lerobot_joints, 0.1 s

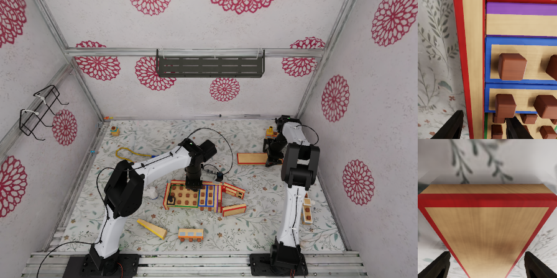R joints -10 140 117 -70 -15 81, 459 -342 20, 1 26 -97, -100 1 -1, 86. L joints -45 125 104 -68 1 47, 294 2 63, 1 0 -100, -100 4 -1, 49. Camera -130 -65 890, 63 1 -77, 0 -100 -1
{"right_j1.pos": -10.2, "right_j2.pos": 139.6, "right_j3.pos": 117.0, "right_j4.pos": -70.4, "right_j5.pos": -14.6, "right_j6.pos": 80.5, "right_grip.pos": 94, "left_j1.pos": -45.2, "left_j2.pos": 125.1, "left_j3.pos": 103.6, "left_j4.pos": -68.4, "left_j5.pos": 0.5, "left_j6.pos": 46.7, "left_grip.pos": 53}

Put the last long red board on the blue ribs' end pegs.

{"right_j1.pos": -10.2, "right_j2.pos": 139.9, "right_j3.pos": 116.9, "right_j4.pos": -70.2, "right_j5.pos": -14.7, "right_j6.pos": 80.2, "right_grip.pos": 95, "left_j1.pos": -45.4, "left_j2.pos": 125.2, "left_j3.pos": 103.7, "left_j4.pos": -68.6, "left_j5.pos": 0.7, "left_j6.pos": 47.0, "left_grip.pos": 53}
